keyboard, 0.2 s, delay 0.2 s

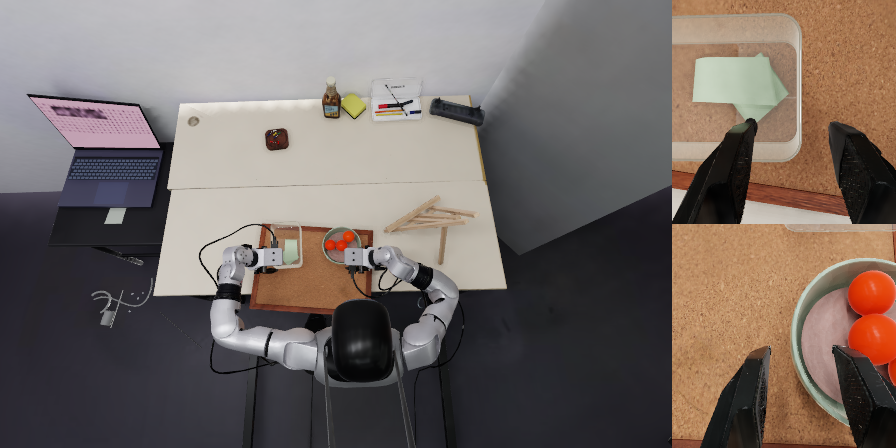R 21 1004 227, -69 72 8, 0 -11 99, 37. L -209 1002 223, 46 88 9, 5 8 -100, 42. Camera 1096, -2 94 33, 100 2 0

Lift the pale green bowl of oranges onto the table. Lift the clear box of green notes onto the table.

R> a12 f11 w1 x1 L> d12 f15 w1 x1
